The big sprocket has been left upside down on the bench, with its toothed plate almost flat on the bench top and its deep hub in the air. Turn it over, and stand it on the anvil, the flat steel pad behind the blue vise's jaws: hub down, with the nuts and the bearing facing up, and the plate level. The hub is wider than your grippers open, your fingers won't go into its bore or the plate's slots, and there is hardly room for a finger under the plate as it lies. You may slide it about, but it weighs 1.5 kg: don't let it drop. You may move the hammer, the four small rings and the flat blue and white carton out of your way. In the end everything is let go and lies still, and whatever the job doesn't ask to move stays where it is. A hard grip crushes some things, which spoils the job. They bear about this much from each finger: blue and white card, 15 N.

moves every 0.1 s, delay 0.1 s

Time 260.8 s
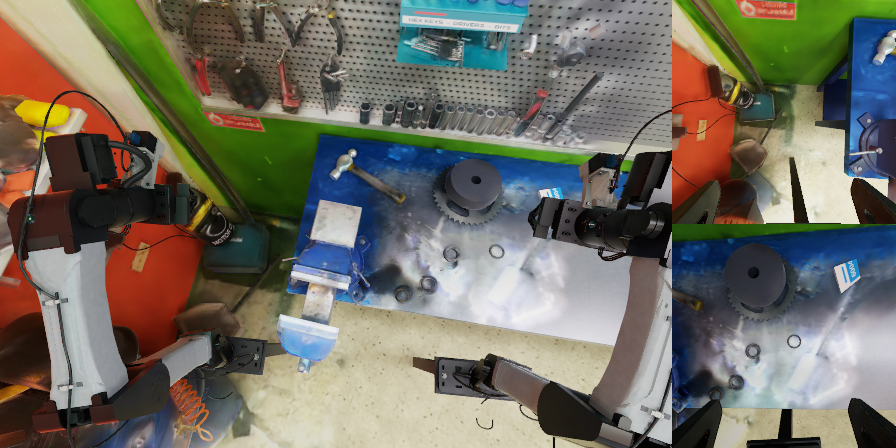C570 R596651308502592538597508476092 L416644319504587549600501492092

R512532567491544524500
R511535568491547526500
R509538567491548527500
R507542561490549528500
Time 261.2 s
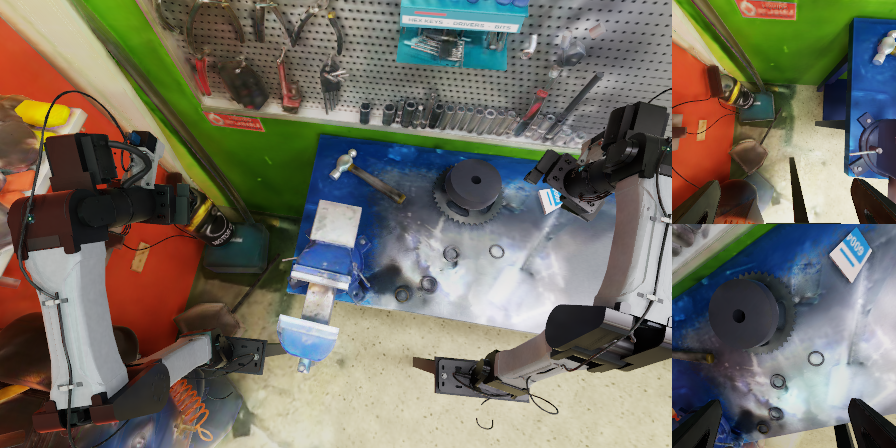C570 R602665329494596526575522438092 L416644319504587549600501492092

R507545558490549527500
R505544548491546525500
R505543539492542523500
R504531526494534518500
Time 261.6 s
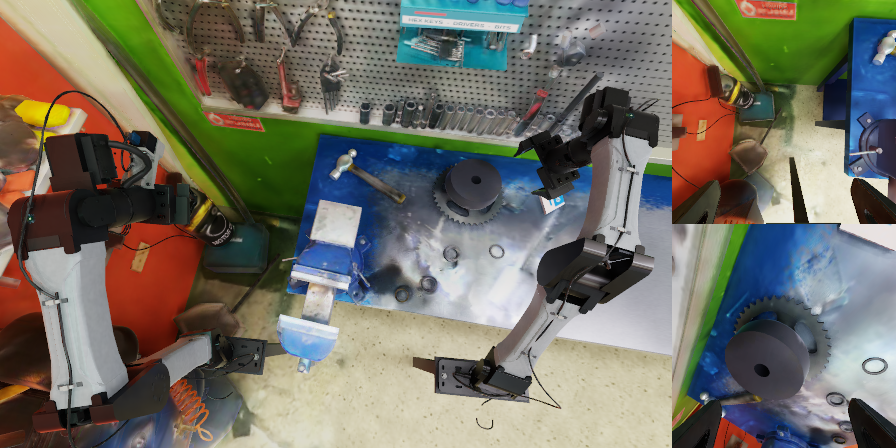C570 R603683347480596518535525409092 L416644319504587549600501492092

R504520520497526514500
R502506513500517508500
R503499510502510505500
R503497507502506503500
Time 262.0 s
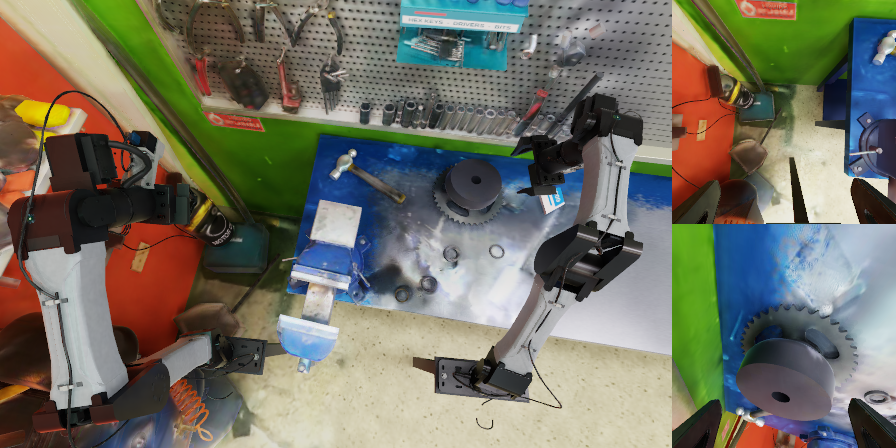C570 R603691351473594518509522403092 L416644319504587549600501492092

R503497506502504502500
R504498505502503501500
R504499505501503501500
R504499504
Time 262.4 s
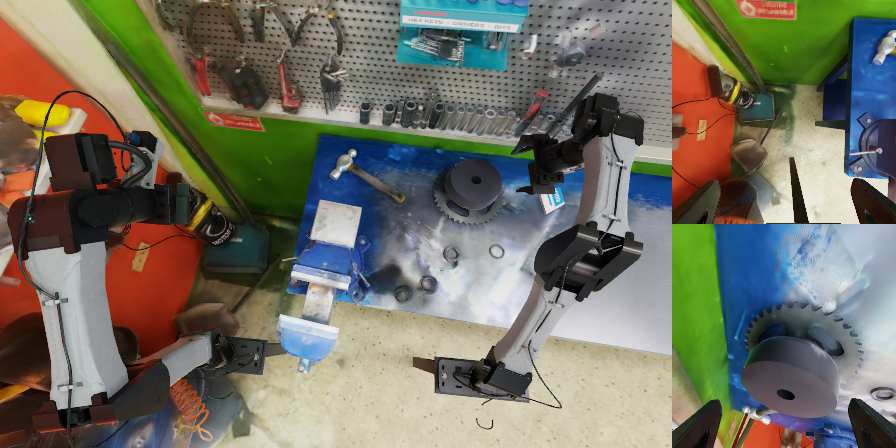C570 R603690352472594519507522403092 L416644319504587549600501492092

R503500502
hold
hold
hold
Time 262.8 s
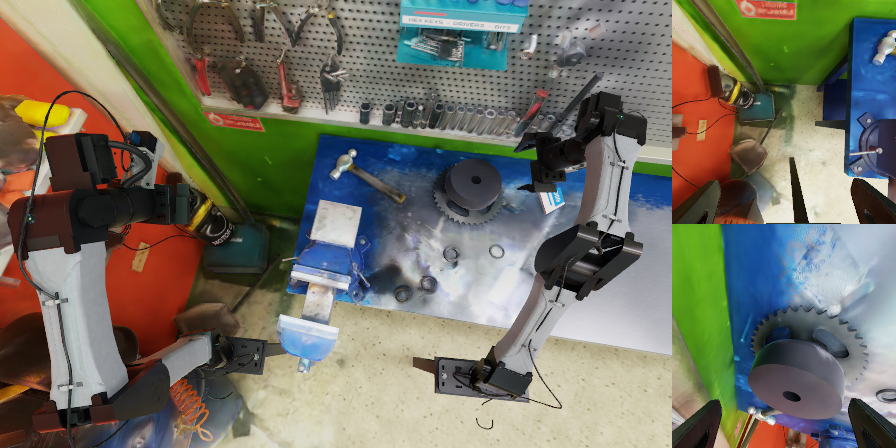C570 R604690353472593521504524403092 L416644319504587549600501492092

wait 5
R500507501
R499514501
R498527500
R496535498
R493534497
R491532501
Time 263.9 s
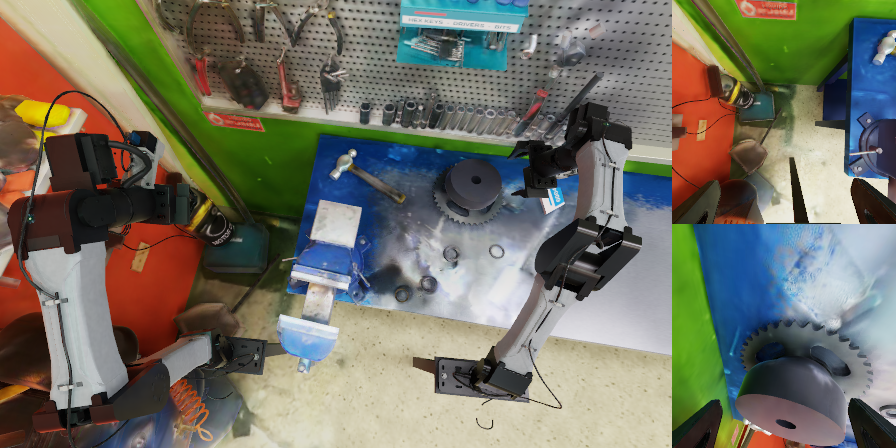C570 R604699353471594519504521402092 L416644319504587549600501492092

R487533502
R480538501
R477534501
R500500500500500500500
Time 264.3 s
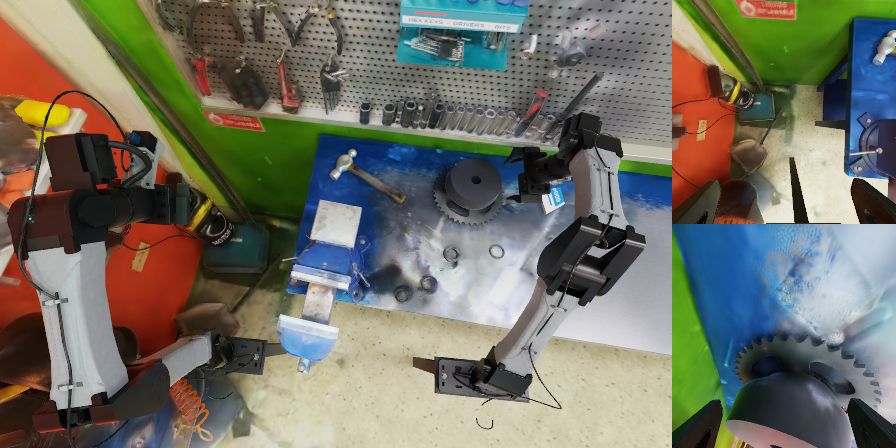C570 R604705353471593522502524403092 L416644319504587549600501492092

R500500500
R502494504
R500498505503499499500
R499501502
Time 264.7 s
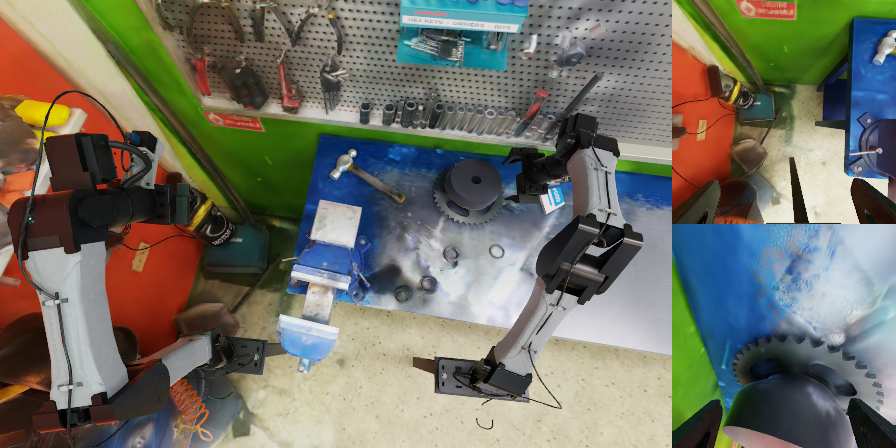C570 R603706353471593521502522403092 L416644319504587549600501492092

R499501502
R498501500505501499500
R497501498508504498500
R491504497509505499500
R486502494508506500500
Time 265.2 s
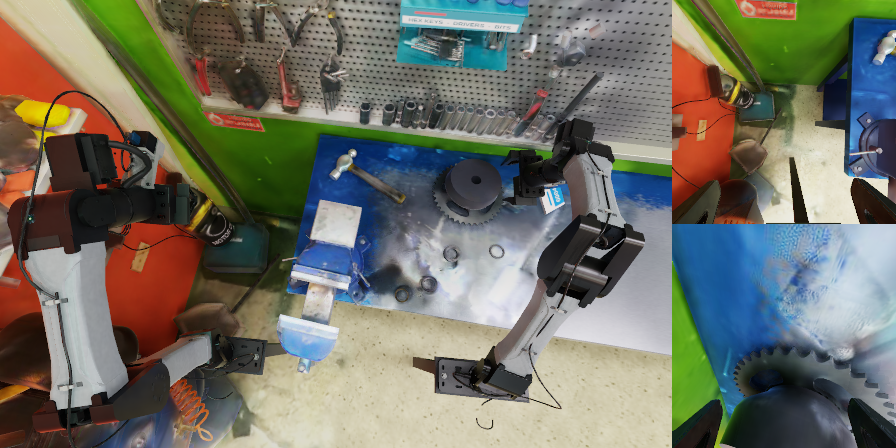C570 R603710354473592527500528404092 L416644319504587549600501492092

R481498497505504500500
R476496498503502500500
R470492497502497498500
R466493491500493495500
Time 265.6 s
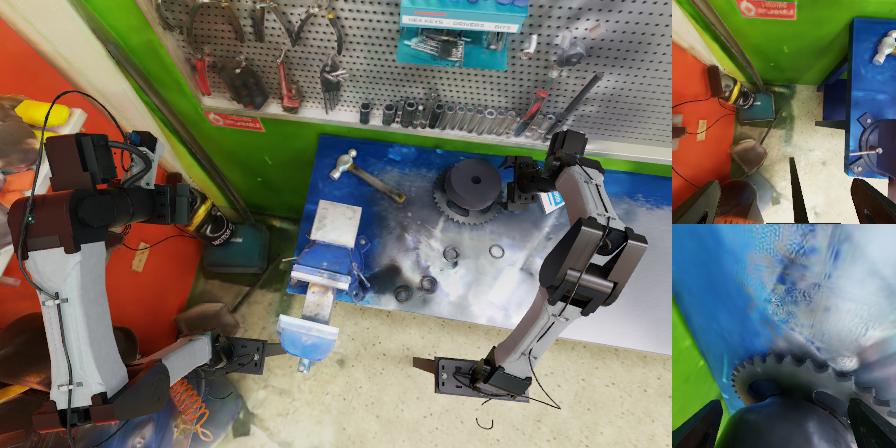C570 R601713354475591533496533406092 L416644319504587549600501492092

R464494485499488492500
R466493483499484489500
R466494481498478487500
R461494480497472487500
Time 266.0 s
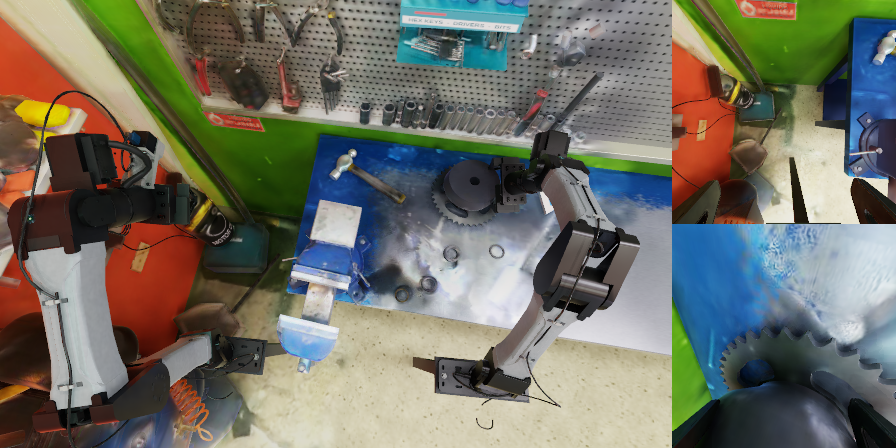C570 R594712352479593531505533406092 L416644319504587549600501492092

R459495480497467487500
R460497478496465487500
R462498477495462487500
R464499475494461487500
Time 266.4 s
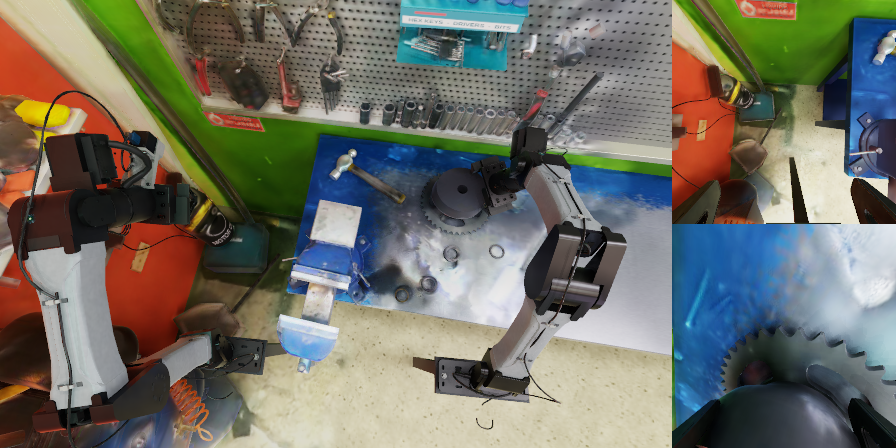C570 R586711350483595525529529409092 L416644319504587549600501492092

R465498475494458487500
R467498476494457487500
R468498475494454488500 L511502500499500499460
R469499474493452488500 L521504500498500498460
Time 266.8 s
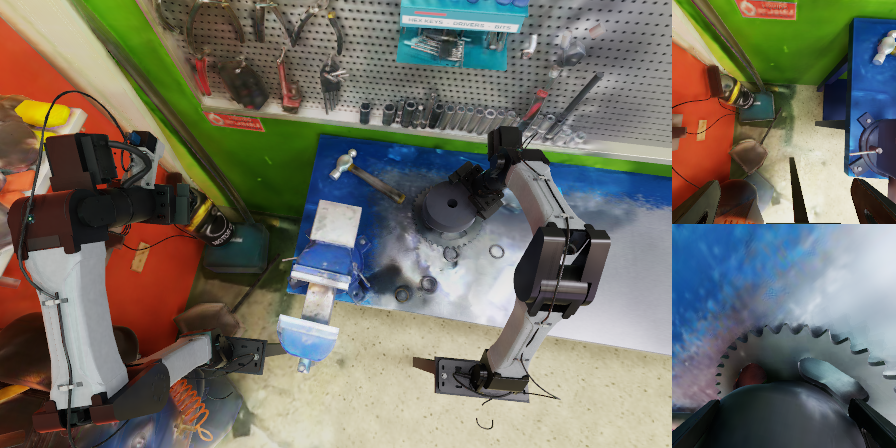C570 R575711344485598513565520427093 L416644319504587549600500491082

R470501473493452490500 L544509499497499495460
R472502474493453491500 L560514498495497494460
R480503478494462493500 L573515498494495492460
R484503481494469495500 L576515500494492491479
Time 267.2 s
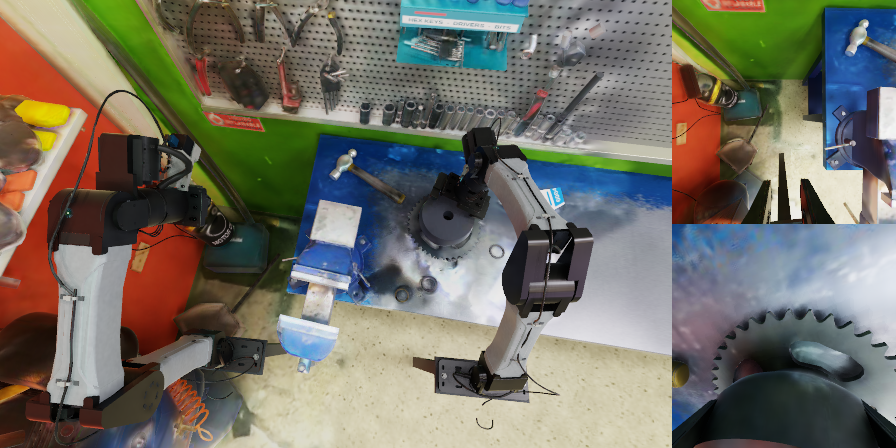C570 R566710338489599503589511456093 L430646318510589545599496485022

R490503485496480496500 L578517502494490491500
R494504489497487497500 L579518502493489491500
R498502495497492497500 L579518502493488491500
R500499501497493497500 L580514503495489490500
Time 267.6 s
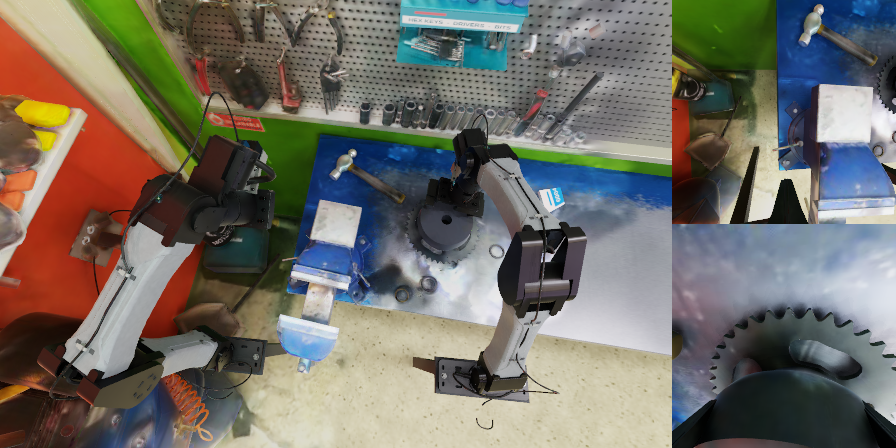C570 R563710336490600499597509476093 L462654316519592535598486484000

R506489511502493502500 L582511504497490488500
R512479521510494508500 L582510503496491488500
R523469518518494516483 L582514503495491489500
R532463510522494522483 L584518502495492488500
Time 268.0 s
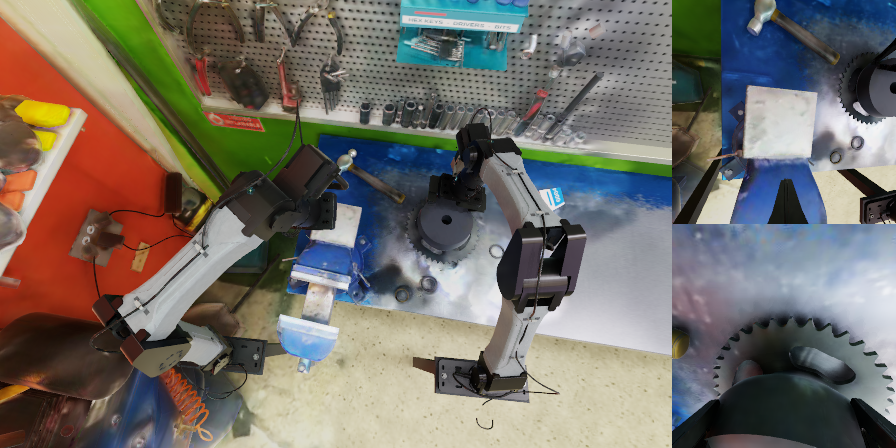C570 R565708339487599500597513481089 L490662316525592529597477490000

R536460494525492526471 L584525501494494488500
R534461484527490527479 L582529499493495488500
R530473476527489528471 L575538499493496488500
R527481473528488529480 L570545497493496488500
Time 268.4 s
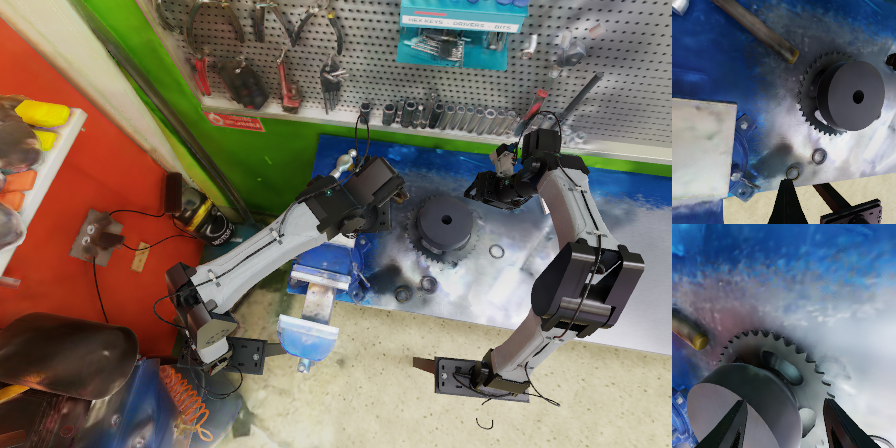C570 R582700340464590524591540486051 L517674318533591526594467495000

R523488472528488528483 L553549496492497489500
R520490474530488527492 L538552495492498491500
R511489482527489521500 L520546494492498495500
R503493489524490517500 L510538493493499498500
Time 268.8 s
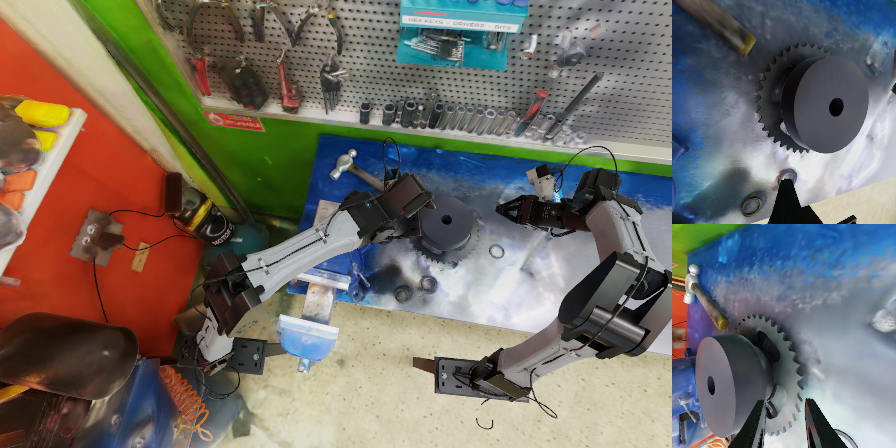C570 R596700331441570541577564501030 L535689319544587523589455499000

R494497493515492511500 L506522493495500499500
R489499494509494508500 L504511494497500499500
R490497496505496505500 L504505496
R492498495503498504500 L503505496
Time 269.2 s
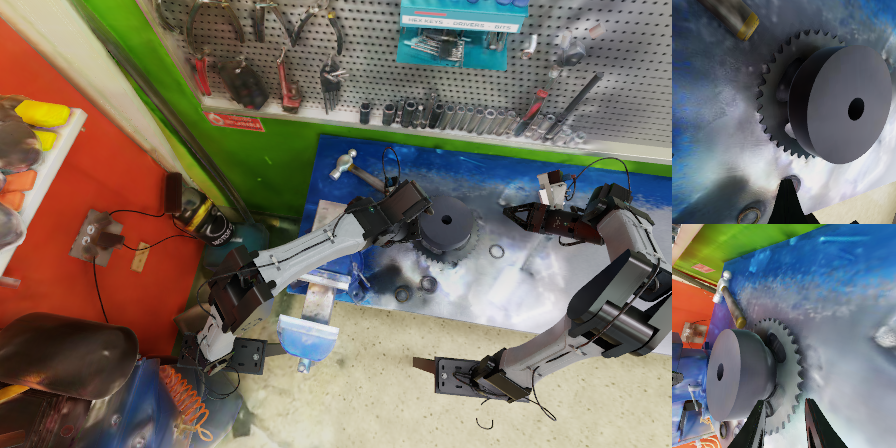C570 R597699330433558547570569516030 L536696318544587520589455501000

R493500495502498503500 L503504496
R494501495501499503500 L503504496
R496500496 L503504497
R497499498 L502503497
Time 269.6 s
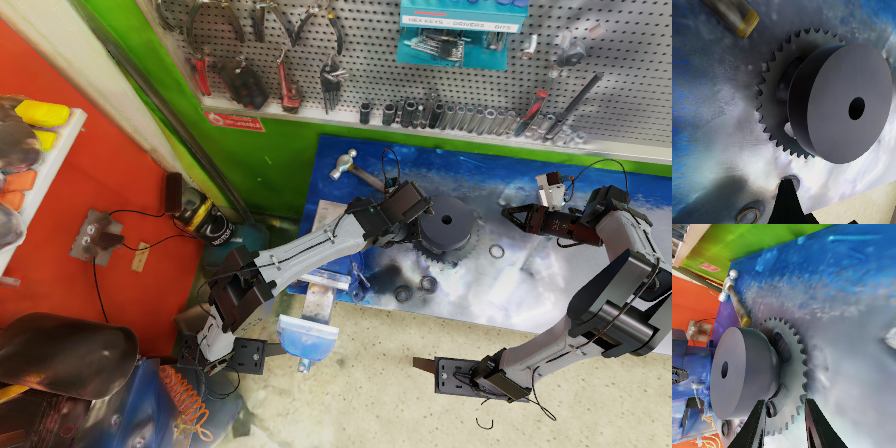C570 R596699329431555546568571518030 L536696317545587520589454502000

R499498499 L501503499
L500502499
hold
hold
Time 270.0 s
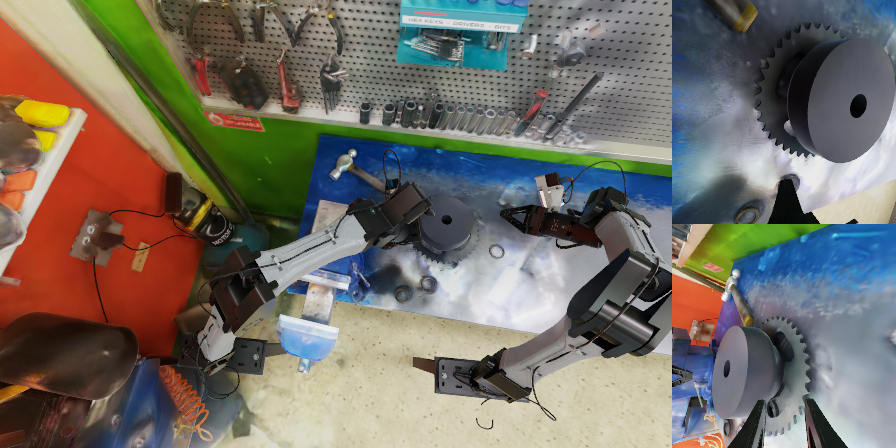C570 R595699329430554546567572518030 L536697317545587519589454502000

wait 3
R500501501499501501500 L504508505
R500503503498501502500 L508516509500498500500
R499509506495503505500 L511530513500496500500
R498515509492505507500 L514535516500495500500
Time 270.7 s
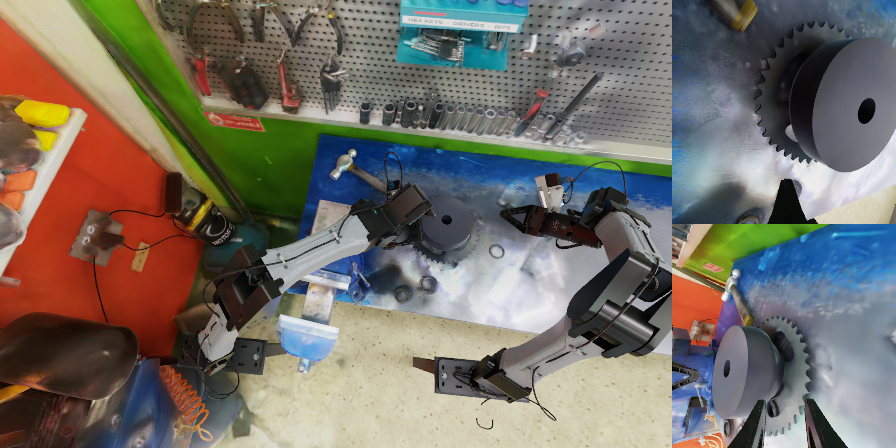C570 R595699329430554546567572518030 L538701318545588519589454502000

R497522512489506510500 L512532514501494500500
R496526512488507511500 L510528511501494500500
R494526513488506511500 L508517510502495499500
R492523513488506512500 L506513509503497499500
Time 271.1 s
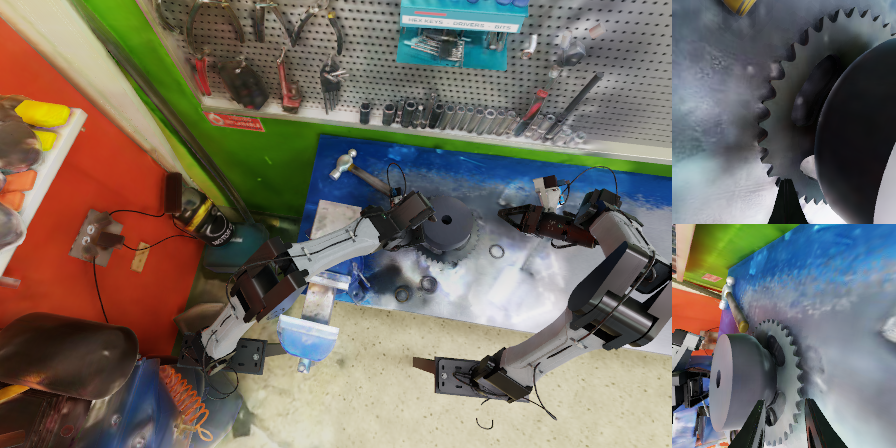C570 R596705331429553547562578507030 L542715320544588518589455507000

R489524512488506512500 L502513507503497500500
R489524512488506512500 L498515505502498501500
R487523509487506512500 L492519501501498502500
R484525506487505512500 L488520500501498502500
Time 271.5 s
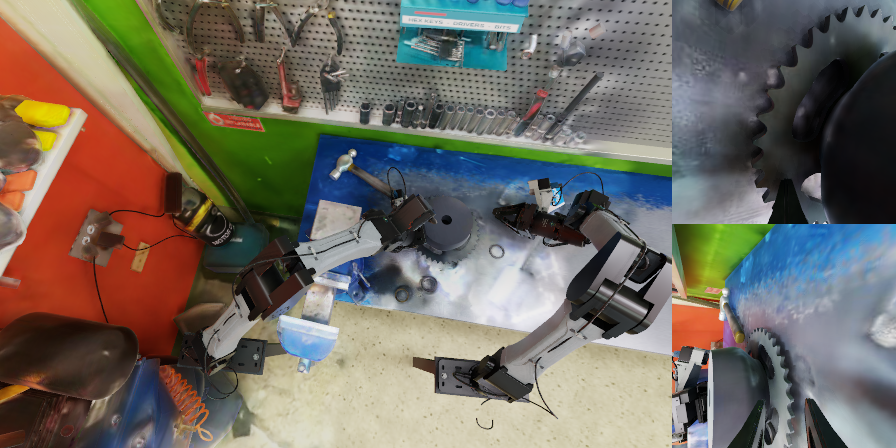C570 R595711334427550547555584496030 L544718321546586520587452507000

R481523504487505512500 L482527496500498504500
R479522501487505512500 L478532494499498506500
R479517500488504511500 L477532493499498507500
R480514499489503510500 L475535492498499508500
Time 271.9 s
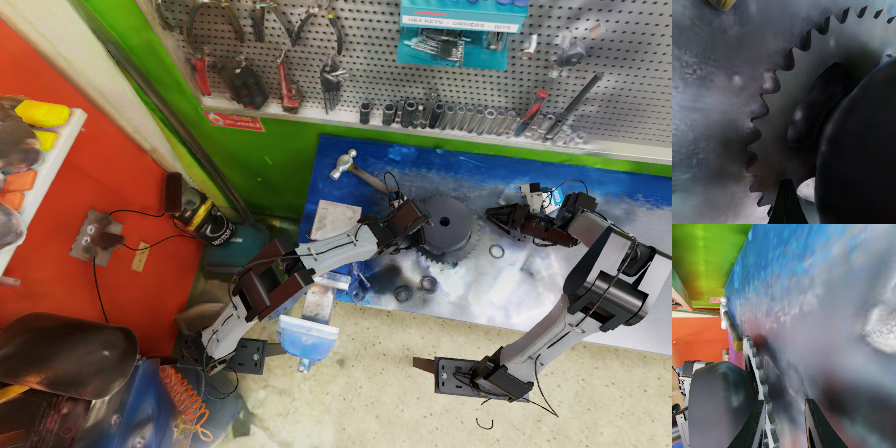C570 R592716335426547547547587486030 L544719321551583523584446506000

R483511500491502508500 L476535493497499510500
R485509500493501506500 L477534493496499511500
R482508499494501504500 L477533493496499511500
R477508498496500503500 L478532494496499511500
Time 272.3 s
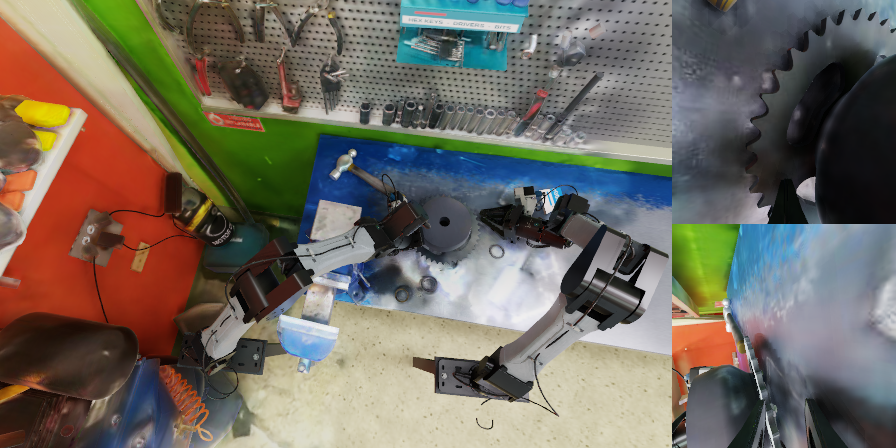C570 R589717335424545547540589479030 L544719321553581524583444505000

R469508495495499502500 L478531494496498511500
R463508493494499500500 L479531494496499511500
R463501492496499503500 L479530494496499511500
R465494491497500508500 L480529495496499511500
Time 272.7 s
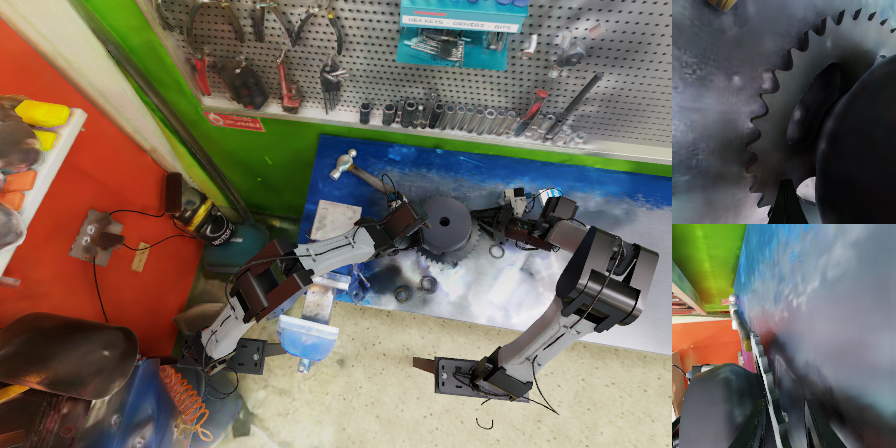C570 R581717334423541548538591482029 L544719321553581524583444505000

R470487491501500512495 L480528495496499511500
R471479491505499517495 L481527495496499511500
R467477489504497519493 L482526496496499511500
R461477486501494521495 L484524496496499510500
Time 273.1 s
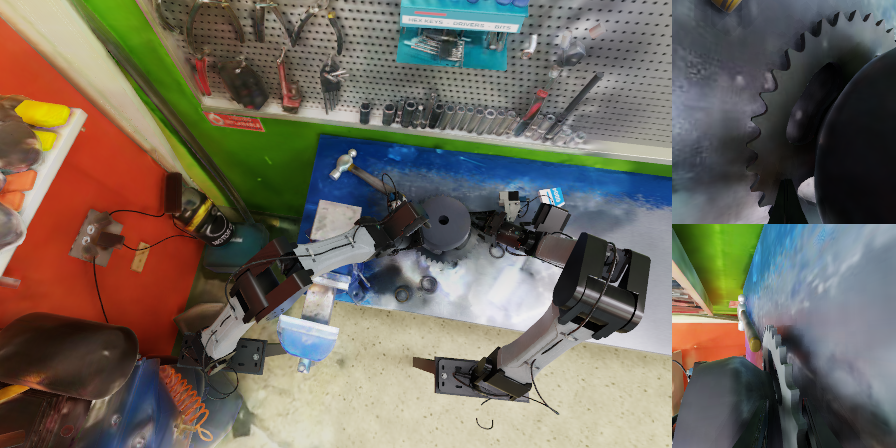C570 R577716333425535556536593491025 L544719321552582524584446505000

R464480486497491519493 L493498501497499509500
R466482486494489517494 L502471505497499508500
R475482491498488512480 L502443507500498504500
R489482498503489506482 L502418510505497497500
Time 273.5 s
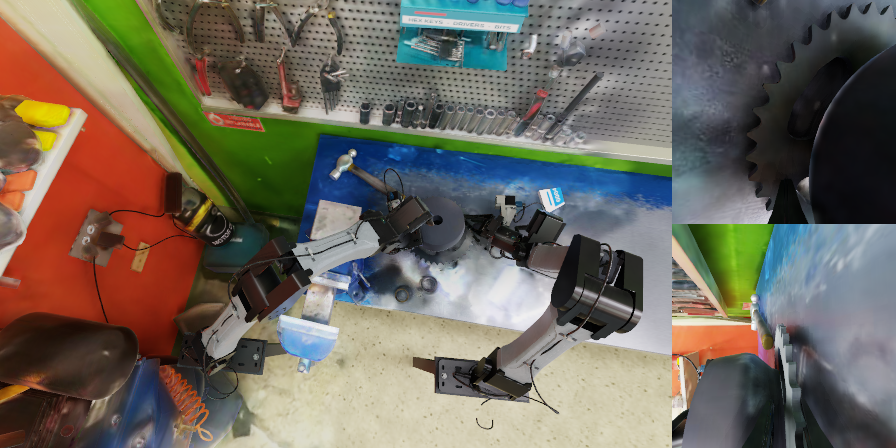C570 R573715331422528556527596489013 L540717320542589519589456509000

R495482502505492498494 L492399509507496494500
R499483505509494489495 L484380510509495491500
R499479505514497488495 L473369513512494488500
R500476507520499487495 L461372513513494488500
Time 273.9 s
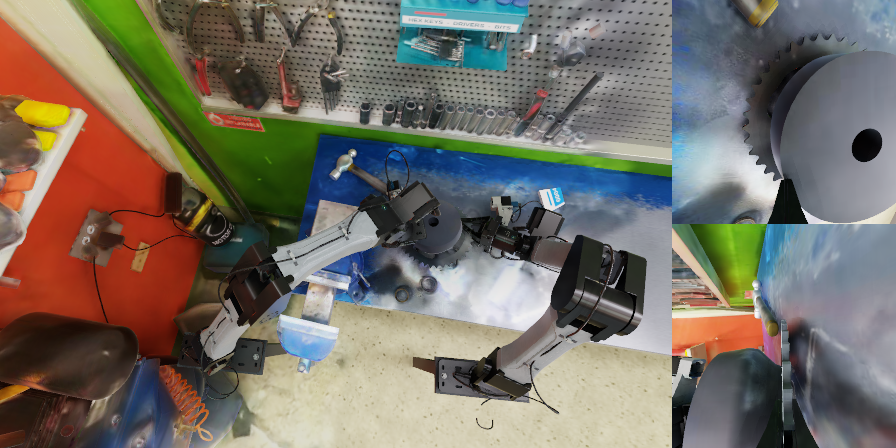C570 R571713329418529550526596487006 L537697318539590518590459510000

R498468505525502486495 L440391514512493491500
R497460504527504484495 L427406515511493492500
R494449503528506482495 L414427512510494495500
R492440503530507481495 L406445507509496496500
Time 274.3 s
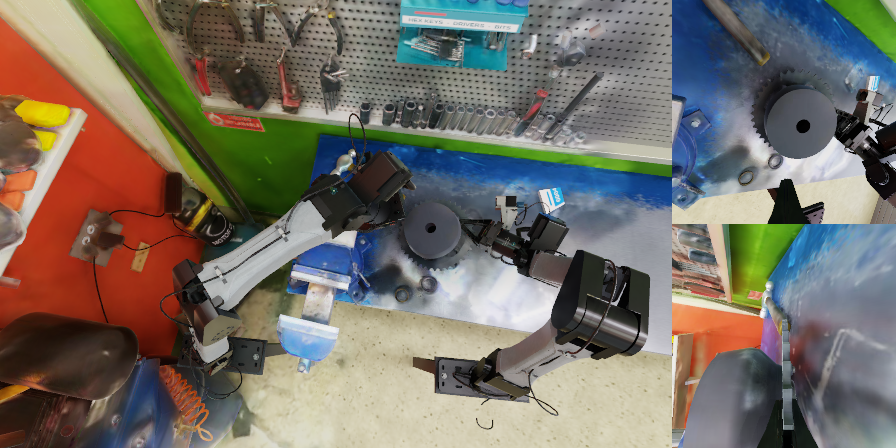C570 R570707326423527558538592508006 L520667320546584528585449513000

R491436503530507481495 L402463504507497497500
R489433501530506482495 L402472501507499497500
R488436501527503485495 L403481499506502498500
R486437501525500488495 L405487496505504499500
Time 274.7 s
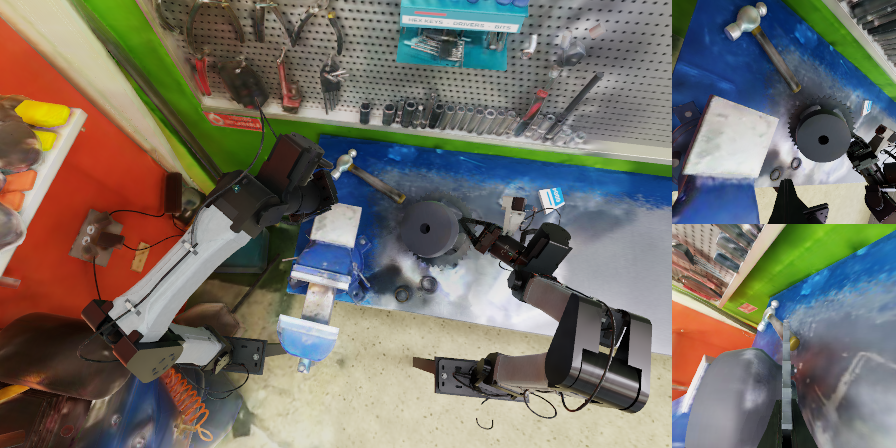C570 R569696324436529571560577523006 L488657324545582536582446519000

R486444503521498493495 L413492495504506499500
R486448504518496497495 L422494494505508499500
R487452504515494500495 L444494493505510498500
R487453505514493502495 L462493493506510498500
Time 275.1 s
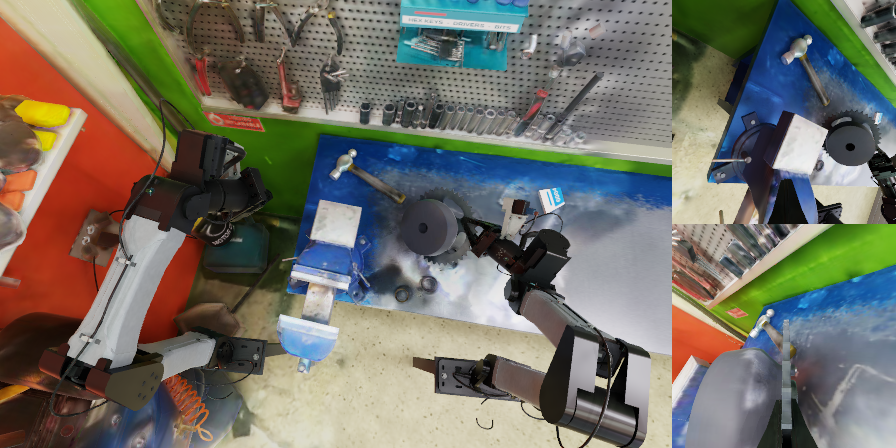C570 R568692323443529577570567526006 L457658325543582537581447523000

R488454506514492502495 L484491492506510498500
R488454506514492503495 L494490492506508499500
R488454505514492503495 L498489492505505499500
R488454505513492503495 L497489492504503499500
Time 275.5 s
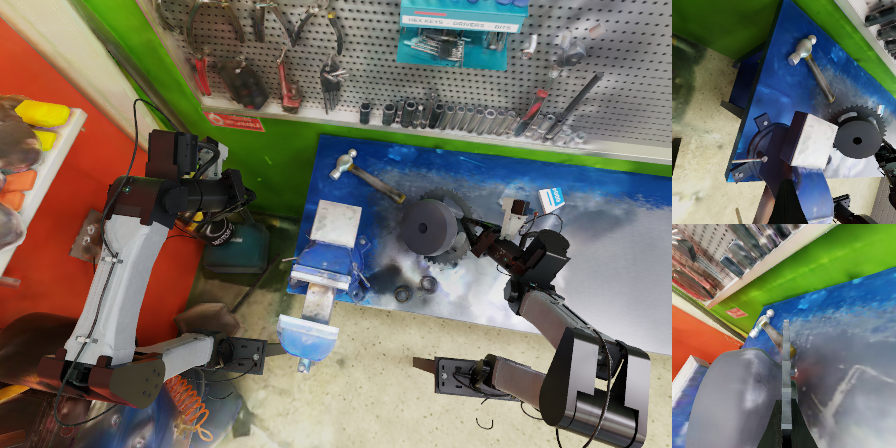C570 R568692323444529577570566526006 L451658325547581535582445517000

R488457504512493503495 L496489492504502500500
R489463504509493504495 L496490493504501500500
R492473504506494504495 L497491495504501500500
R496482504503496503495 L498495497
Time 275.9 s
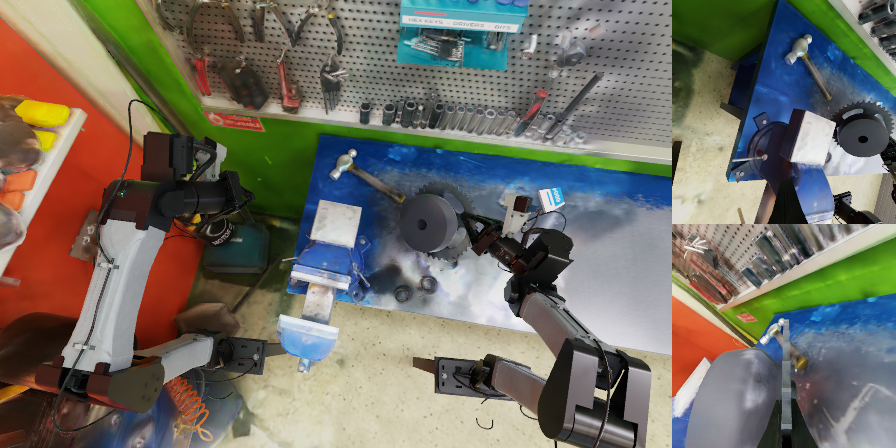C570 R565684324440522577569564535006 L451656324548580537582444514000

R499490503
R501496503
R503499503
R503501502
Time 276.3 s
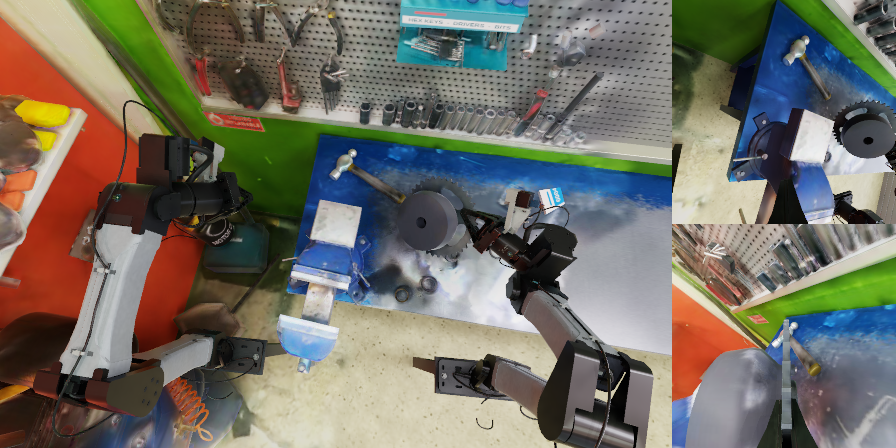C570 R564681324437519575566565539006 L450655323548579537582444512000

R503501502
R503501502
R503501502
R502501502
R502502501
R501502501
hold
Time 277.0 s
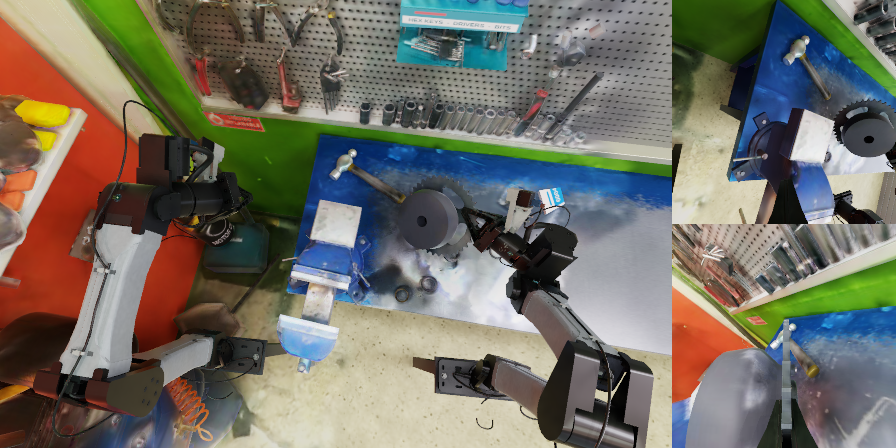C570 R565680325438519576566564538006 L450655323548579537582444512000

hold
hold
hold
R499496499502498497495
R498491499504498495495
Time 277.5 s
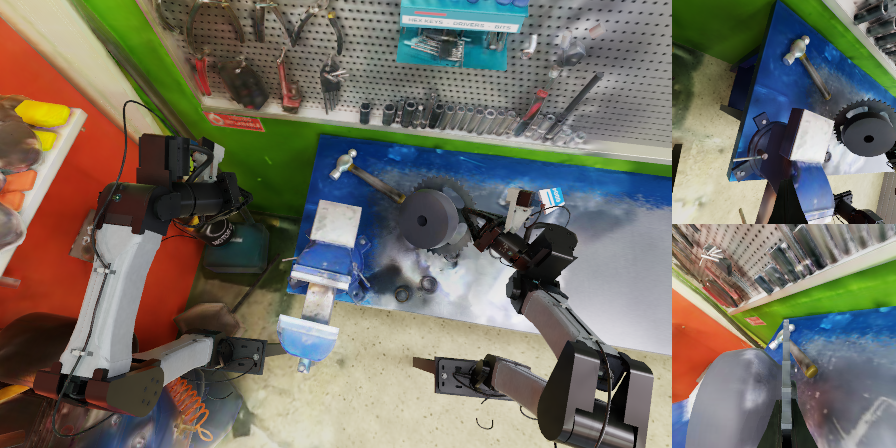C570 R565681325438519576567564538006 L450655323548579537582444512000

R493476498511495488495
R490462498518492482495
R482447498526487475495
R476439498532484471495
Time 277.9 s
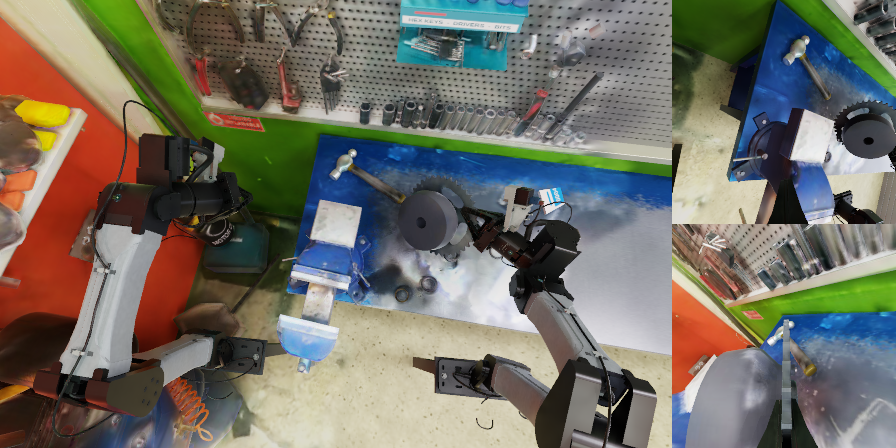C570 R563676324438523575572555543006 L450655323548579537582444512000

R469438496536481468495
R465440494537480467495
R461446492540479468495
R460449491543478469495
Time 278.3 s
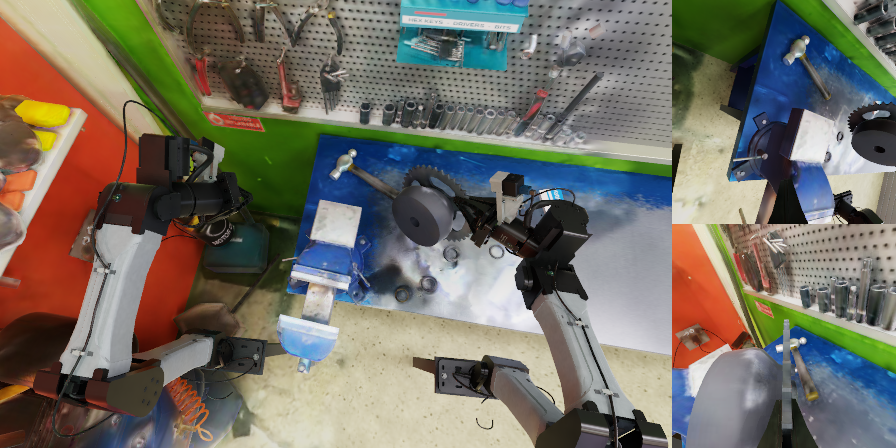C570 R553659324430522568571519568006 L450655323548579537582444512000

R460455489546479472495
R460459487548479475495
R460465485550479478495
R460468485552479480495
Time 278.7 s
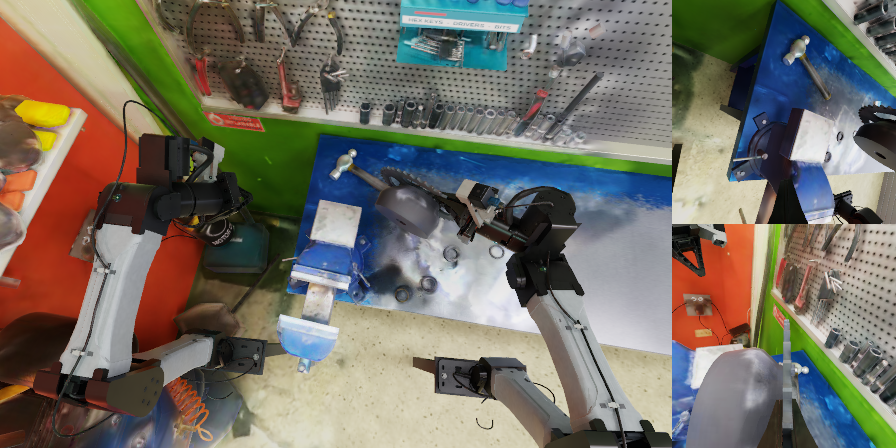C570 R539649321420517557553476581006 L450655323548579537582444512000

R460474487553480483495
R460483489551482484495
R461497494548484485495
R462509500545487485495
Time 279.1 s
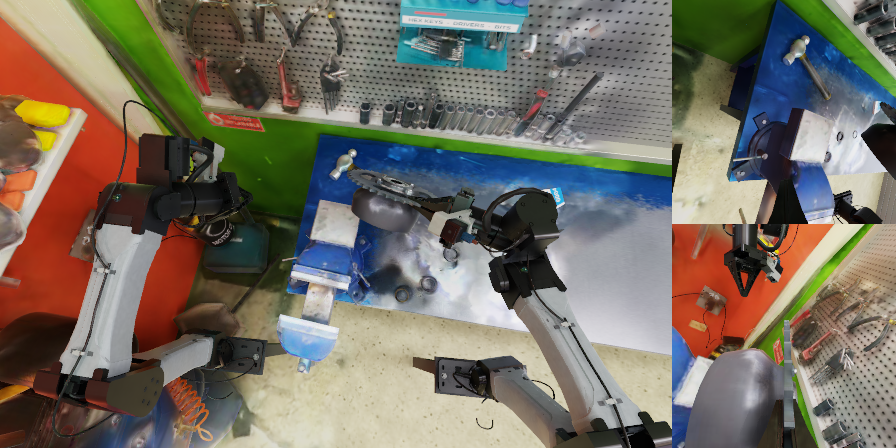C570 R525640314408504539528435571006 L450655323548579537582444512000

R465516506544490486495
R467518509545493488495
R471521510546494491495
R474523510546495492495
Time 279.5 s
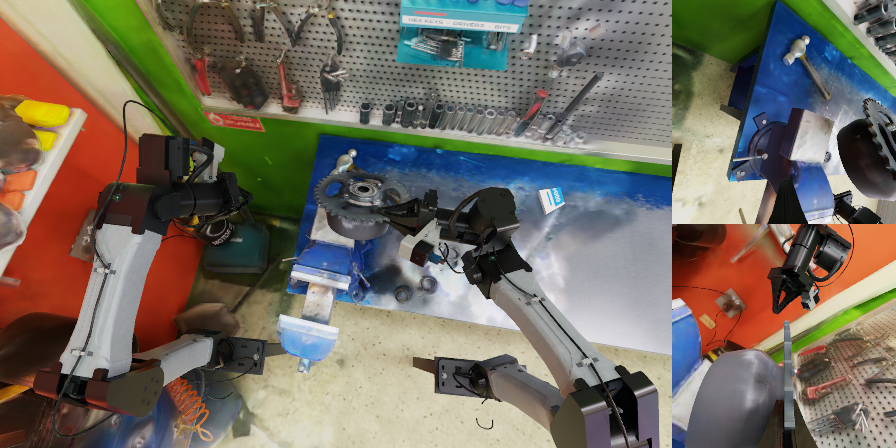C570 R511647311402503520508416554006 L450655323548579537582444513000

R481529509542496494495
R486536508539497495495
R492539507535498496495
R497544505531500496495
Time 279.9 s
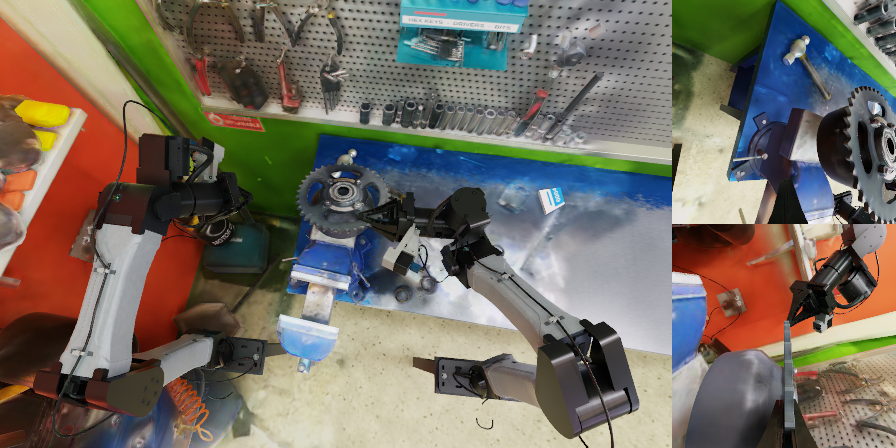C570 R504654311400501509502404528006 L450655323548579537582444513000

R500545503525502496495
R501544503521503497495
R501538503519505498495
R501533504518506498495
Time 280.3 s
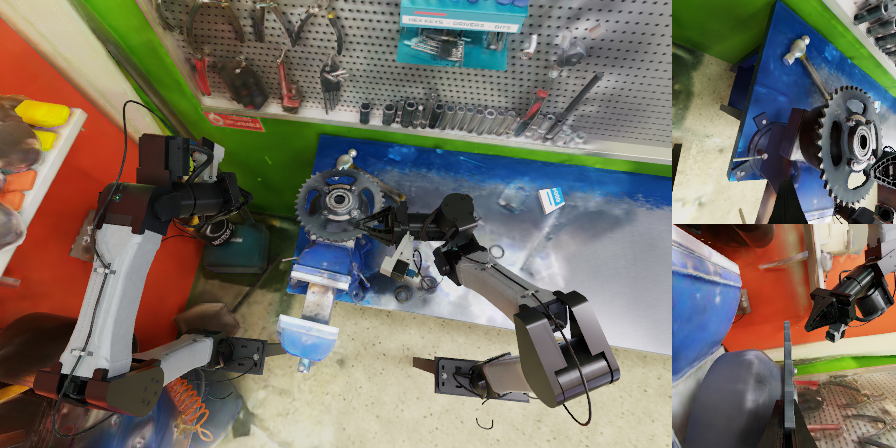C570 R503665310400501504500402517006 L450655323548579537582444513000

R502529504516507498495
R502531505513507498495
R502529505511508497495
R502527506509508497495
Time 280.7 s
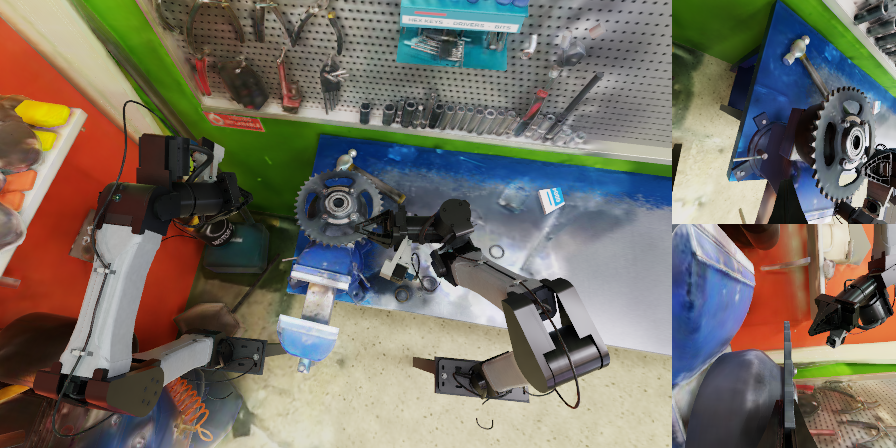C570 R503667310400499502501401510006 L450655323548579537582444513000

R503526506508509497495
R503526506508509497495
R503525506507509496495
R503525506507509496495
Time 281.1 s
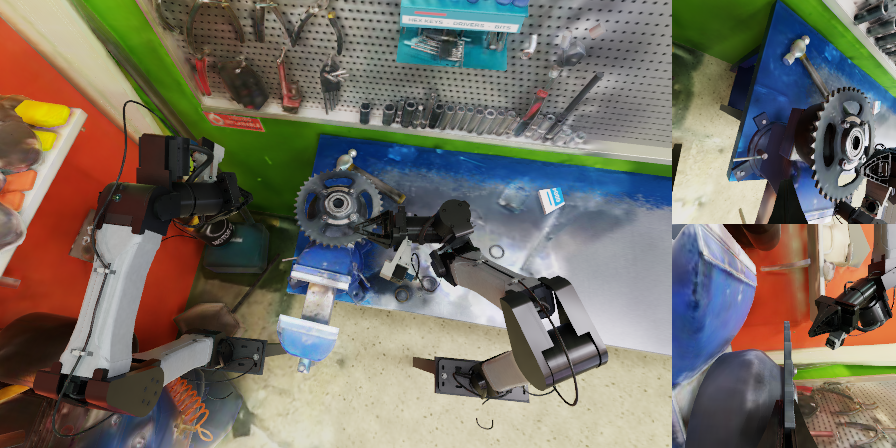C570 R503668309400499501501400508006 L450655323548579537582444513000

R502523507506508497495
R502521508503508497495
R503518510500508497495
R503517511499508497495
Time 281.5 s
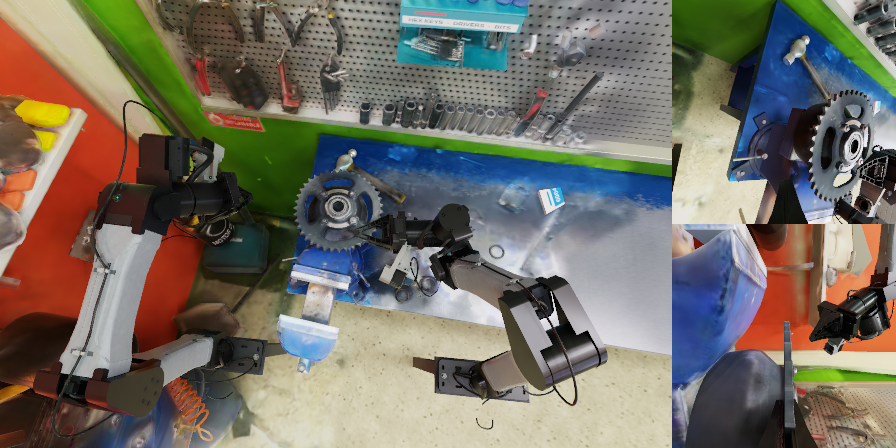C570 R503669308400499501501400500006 L450655323548579537582444513000

R502516510499507497495
R503516510498507498495
R503515510497507498495
R502515508495506498495
